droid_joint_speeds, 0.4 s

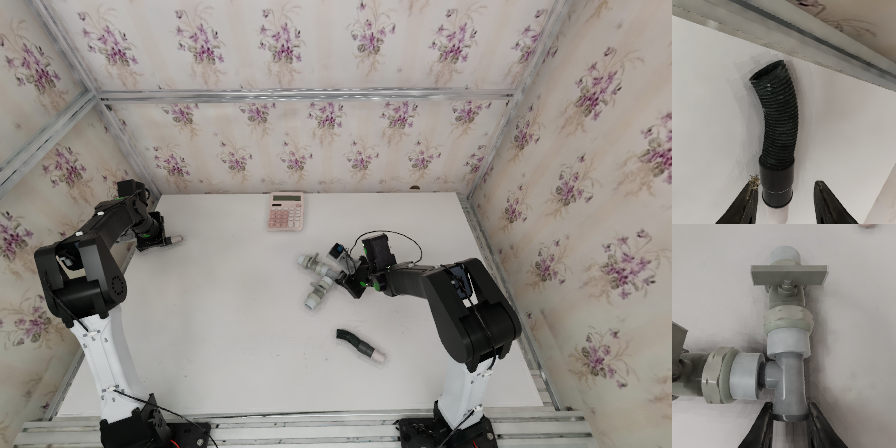R joints 20 109 54 3 -26 -28, 380 -88 26, 36 60 -71, 85 -53 -2, 25. L joints 17 135 111 -43 -5 -89, 522 478 43, 35 19 -92, 88 26 39, 40. Camera -57 -60 791, 64 -2 -77, -2 -100 1

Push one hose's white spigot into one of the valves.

[0.00, 0.00, 0.00, 0.00, 0.00, 0.00, 1.00, 0.01, 0.05, 0.00, 0.06, 0.00, 0.01, 0.57]
